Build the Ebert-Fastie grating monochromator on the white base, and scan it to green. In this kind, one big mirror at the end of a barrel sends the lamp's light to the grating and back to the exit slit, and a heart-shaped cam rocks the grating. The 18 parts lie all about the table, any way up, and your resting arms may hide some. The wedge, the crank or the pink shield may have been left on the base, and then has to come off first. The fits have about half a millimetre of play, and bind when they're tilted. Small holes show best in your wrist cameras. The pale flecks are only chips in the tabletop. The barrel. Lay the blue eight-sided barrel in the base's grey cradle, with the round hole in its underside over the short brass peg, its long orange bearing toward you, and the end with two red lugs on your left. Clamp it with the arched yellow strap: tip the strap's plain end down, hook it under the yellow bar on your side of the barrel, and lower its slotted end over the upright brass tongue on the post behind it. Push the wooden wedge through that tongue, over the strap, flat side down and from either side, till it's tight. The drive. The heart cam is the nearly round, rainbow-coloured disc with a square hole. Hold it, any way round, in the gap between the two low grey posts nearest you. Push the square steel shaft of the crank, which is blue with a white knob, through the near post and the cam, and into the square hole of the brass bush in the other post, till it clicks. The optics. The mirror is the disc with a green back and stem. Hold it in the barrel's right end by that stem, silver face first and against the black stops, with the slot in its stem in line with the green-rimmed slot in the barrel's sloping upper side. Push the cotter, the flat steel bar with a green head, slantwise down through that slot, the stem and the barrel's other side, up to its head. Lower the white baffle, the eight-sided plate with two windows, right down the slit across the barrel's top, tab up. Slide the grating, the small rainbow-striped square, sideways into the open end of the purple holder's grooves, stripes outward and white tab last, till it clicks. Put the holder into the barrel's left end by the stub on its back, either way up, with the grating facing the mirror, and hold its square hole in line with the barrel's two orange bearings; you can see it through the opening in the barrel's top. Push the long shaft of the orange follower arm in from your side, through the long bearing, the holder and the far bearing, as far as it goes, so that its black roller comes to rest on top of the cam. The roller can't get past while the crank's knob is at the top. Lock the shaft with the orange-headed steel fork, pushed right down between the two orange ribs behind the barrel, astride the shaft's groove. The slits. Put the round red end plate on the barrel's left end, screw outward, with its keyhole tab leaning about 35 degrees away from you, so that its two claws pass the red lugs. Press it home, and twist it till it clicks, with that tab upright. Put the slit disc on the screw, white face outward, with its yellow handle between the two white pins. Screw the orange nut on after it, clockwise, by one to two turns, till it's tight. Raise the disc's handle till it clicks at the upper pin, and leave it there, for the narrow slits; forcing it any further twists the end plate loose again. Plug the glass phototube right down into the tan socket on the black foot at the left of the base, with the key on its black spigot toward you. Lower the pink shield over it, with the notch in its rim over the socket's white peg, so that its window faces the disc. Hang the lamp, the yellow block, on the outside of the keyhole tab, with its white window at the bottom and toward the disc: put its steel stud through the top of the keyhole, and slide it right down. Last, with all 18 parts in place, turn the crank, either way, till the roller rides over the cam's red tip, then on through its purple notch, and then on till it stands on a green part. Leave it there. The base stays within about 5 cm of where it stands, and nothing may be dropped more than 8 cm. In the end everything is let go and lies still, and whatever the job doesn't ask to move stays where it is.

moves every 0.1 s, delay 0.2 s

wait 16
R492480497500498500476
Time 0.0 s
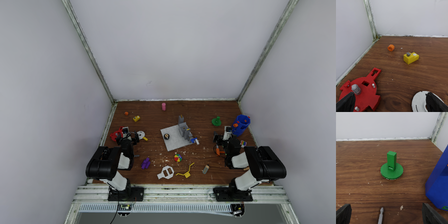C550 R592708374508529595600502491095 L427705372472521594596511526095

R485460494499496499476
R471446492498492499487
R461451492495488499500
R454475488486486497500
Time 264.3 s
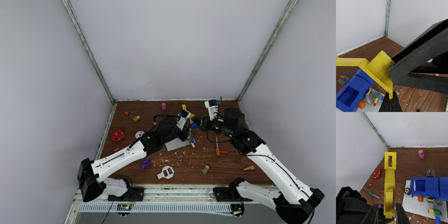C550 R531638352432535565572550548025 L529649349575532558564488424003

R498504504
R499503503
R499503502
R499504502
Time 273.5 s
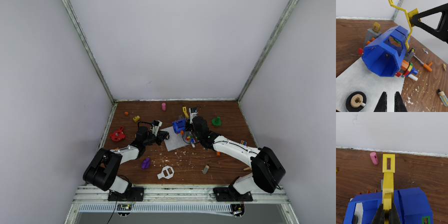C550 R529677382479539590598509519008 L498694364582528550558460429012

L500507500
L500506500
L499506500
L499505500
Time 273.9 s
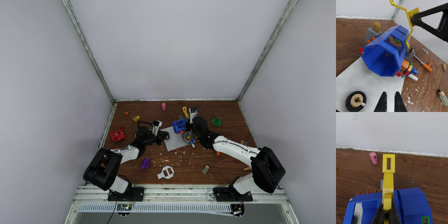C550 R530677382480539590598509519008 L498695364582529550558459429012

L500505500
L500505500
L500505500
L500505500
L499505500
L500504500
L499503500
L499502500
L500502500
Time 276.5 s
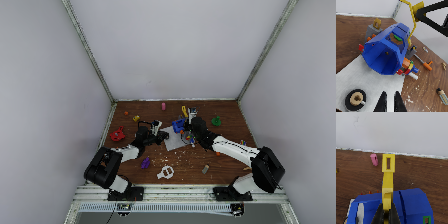C550 R528676381480537591598507519008 L498696364582530549558458430012

R502506499
R502505499
R502505500
R502505500
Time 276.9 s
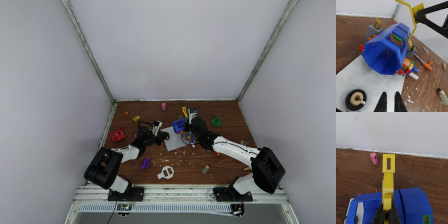C550 R528676381480538590598507518008 L498696364582530549558458430012

R502505500
R502505500
R502505500
R502504500
R501503500
R501502500
hold
R501501501
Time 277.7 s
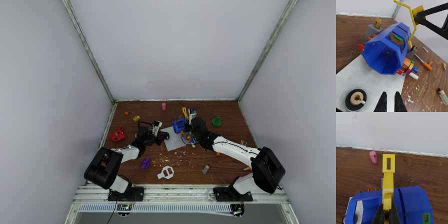C550 R529677381481539590598507518008 L498696364582530549558458430012

R502501501
R502501501
R502501501
R501501501
R501501501
R502501501
R501501501
R501501501
R501501501
R502501501
R502501501
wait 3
R500503499499500499493
R500504498497500499493
R501506498496500499493
R501505498496500499493
R500503498
R499501498
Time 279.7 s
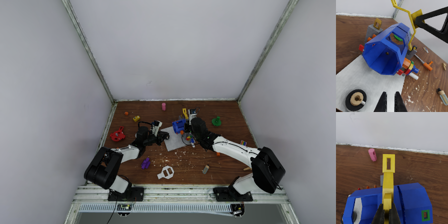C550 R529679380482542589598506518008 L498696364582530549558458430012

hold
R500501499498499500493
hold
R501501499
R501501499
R502501499497499499493
R503502499497499499493
R503501499
R502500499
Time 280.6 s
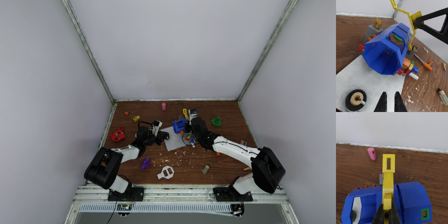C550 R530679380482543588598506517008 L498696364582530549558458430012

R502498500
R501498500
R500498499
R499498499
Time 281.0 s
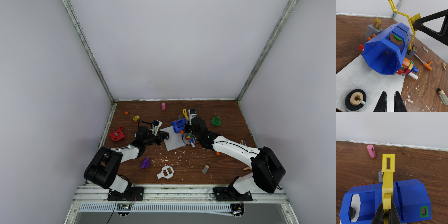C550 R530680380482545588598506518008 L498696364582530549558458430012

R499498499
R499498499
R500498499
R500498500
R501498500
R501497500
R500498500
R500498500
R500498500
R501498500
R500498500
R500498500
R500498500
R501498500
R499498499500497498493
R497498499500494496493
R494499498500492494493
R492498497501490493493
R492498497500491493493
R493498497500492494493
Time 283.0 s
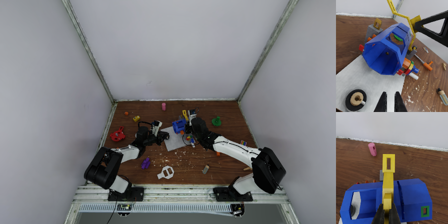C550 R530681379480546586598503521008 L498696364582530549558458430012

R494497498500494496493
R495496499501495498493
R496496500501497499493
R496495500501497500493
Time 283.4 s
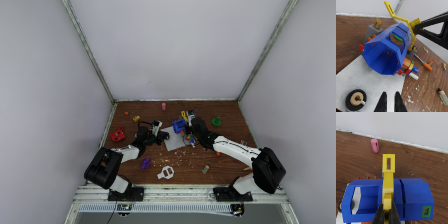C550 R529682378478548585597498526008 L498696364582530549558458430012

R496495500
R497495500
R496495500
R496495500
R496494500
R496495500
R496494500
R496494500
R497494500
R496495502498498499493
R496496503496498498493
R496497505493498498493
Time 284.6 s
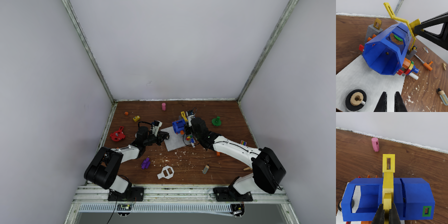C550 R529682378478549584596498527008 L498696364582530549558458430012

R497503505491498497493
R497504506490499497493
R497504506490499497493
R497504506490499497493
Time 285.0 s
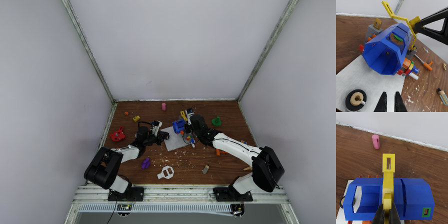C550 R528681379478554581596497528008 L498696364582530549558458430012

R497504506490499497493
R497504507490500497493
R497504507490500497493
R498503505493500498493
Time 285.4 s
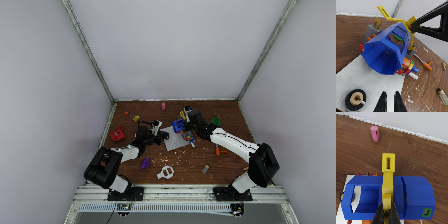C550 R528682380480563575596496529008 L498696364582530549558458430012

R498502503496500500493
R498501502
R498501502
R498501503
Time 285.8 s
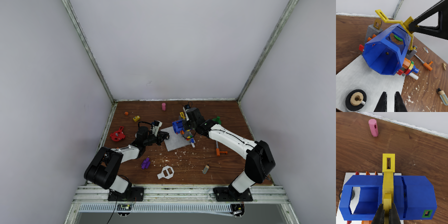C550 R528683381482568571596496528008 L498696364582530549558458430012

R498500503
R498500503
R498501503
R498501503
R498500503
R498500503
R497500503
R497500503
R498501503497499500493
R498502504494499499493
R498502504495499499493
R498501503496499500493
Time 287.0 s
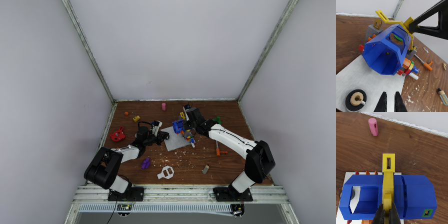C550 R528683381482569570596496528008 L498696364582530549558458430012

R498500502
R498500503
R498500503
R498500503
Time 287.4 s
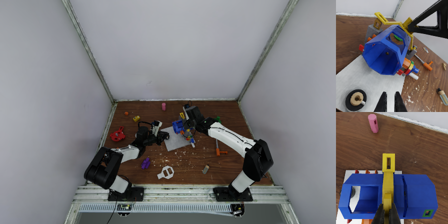C550 R528683381482572567596497529008 L498696364582530549558458430012

R498500503
R498500503
R498500503
R498500503
R498500503
R498500503
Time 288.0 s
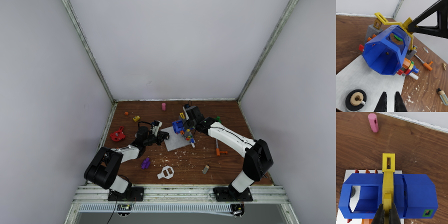C550 R528683381482572567596497529008 L498696364582530549558458430012

R498500503
R497500503
R497500503
R497500503
R498500502
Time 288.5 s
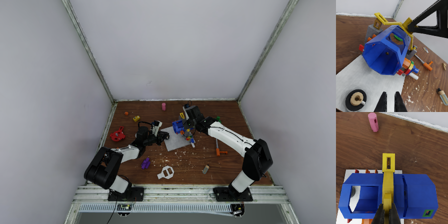C550 R528683381482573566596497529008 L498696364582530549558458430012

R498500502
R498500502
R498500502
R498500502
R498500502
R498500502
R498500502
R498500501
hold
R499502501496500498493
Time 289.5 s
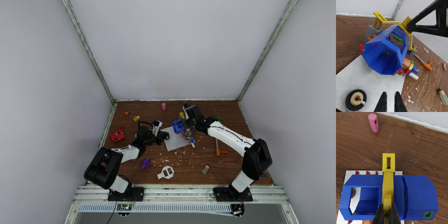C550 R527683382482572567596497529008 L498696364582530549558458430012

R498504502493500497493
R499505502491500497493
R500507498489500496493
R502510493490499496493
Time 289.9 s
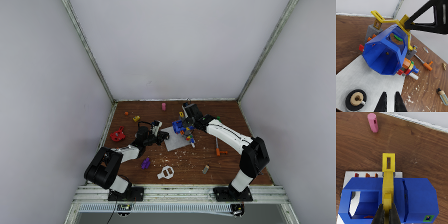C550 R526683384483574565596497529008 L498696364582530549558458430012

R503513491491499496493
R506515489493500497493
R505512491494500497493
R505512491495500497493
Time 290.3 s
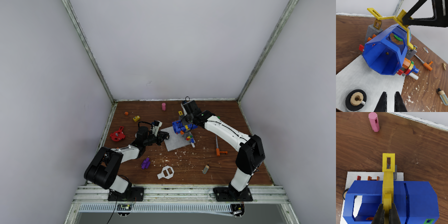C550 R525682385483577562596497530008 L498696364582530549558458430012

R505512491495500497493
R505512491495500497493
R505512491495500497493
R505512491495500497493
R505512492495500497493
R505512492495500497493
R504511492495500497493
R504511492495500497493
R504511492495500497493
R506510489500500498493
R508508486505500500493
R509507486505500500493
R509505488
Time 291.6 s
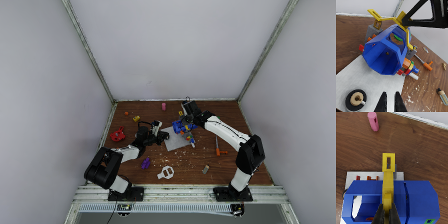C550 R526682385482576563596499529008 L498696364582530549558458430012

R508507489499500496493
R508508488497500495493
R508508488497499495493
R509509487497499495493
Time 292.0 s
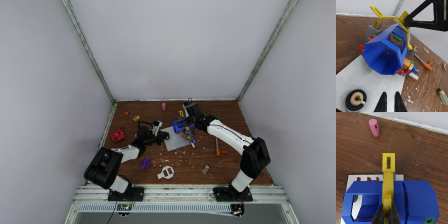C550 R526682384480572567596501528008 L498696364582530549558458430012

R508508487497499495493
R508508487497499495493
R508510489492499493493
R507512491487499492493
R506513492486499491493
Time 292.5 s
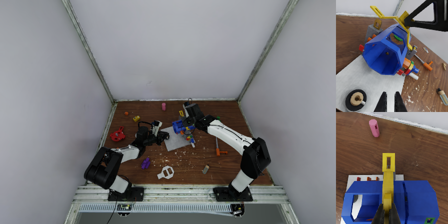C550 R526682384480571567596501528008 L498696364582530549558458430012

R504512493488499493493
R503511493491499495493
R503509493494499496493
R503509492495499497493
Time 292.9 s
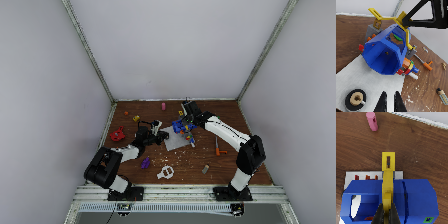C550 R526682385484577562596498528008 L498696364582530549558458430012

R503509492495499497493
R504509492495499497493
R503509493495499497493
R503509492495499497493
R503509492495499497493
R503509492495499497493
R503509492495499497493
R503509492495499497493
R503509493495499497493
R503509493495499497493
R503509493496499497493
